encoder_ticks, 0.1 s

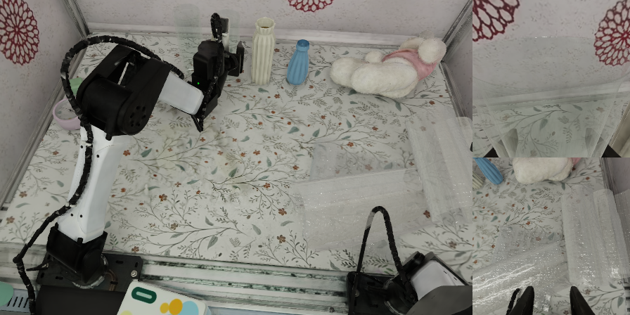R joints -45 55 69 -79 -29 -32, 187 -375 267, 62 8 -78, -6 -99 -14, 35. L joints -25 137 79 52 -18 -1, 588 84 116, 99 -13 -10, -13 -99 -1, 64. Camera -121 3 692, 52 4 -85, 8 -100 0
1533,2671,2828,1150,1720,1689,35,1765,3606,2946,2636,1840,2040,64

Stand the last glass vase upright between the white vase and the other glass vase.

1533,2671,2828,1150,1720,1689,35,1766,3603,2947,2633,1841,2040,83
